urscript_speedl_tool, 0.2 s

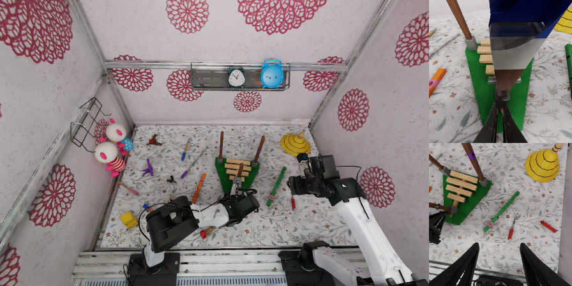R 346 703 349, -8 86 50, 99 0 16, 66. L 112 849 372, 11 60 79, 99 0 -14, 10. Camera 909, 1 79 62, 100 -2 0

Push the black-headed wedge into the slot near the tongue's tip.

speedl(in_tool([0.000, 0.000, 0.000, 0.00, 0.00, 0.00]), a=5) # right
rq_move(72) # right
speedl(in_tool([0.002, 0.002, 0.001, 0.00, 0.00, 0.00]), a=5) # left
rq_move(255) # left
